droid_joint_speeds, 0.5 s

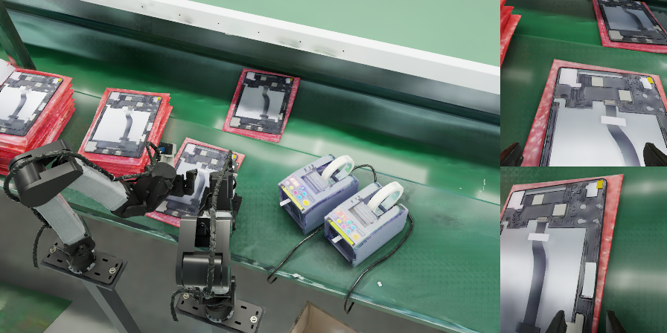R joints 18 73 17 14 -7 17, 288 -80 42, 67 33 -67, 18 -94 -29, 32. L joints -40 87 19 33 -35 -29, 315 52 64, 89 0 -46, 6 -99 11, 93. Camera -379 -421 1203, 55 21 -81, 33 -94 -1

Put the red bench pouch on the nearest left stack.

[-0.02, 0.02, -0.03, 0.02, -0.01, 0.01, 0.65, 0.00, 0.11, -0.02, -0.01, 0.01, 0.00, 0.00]
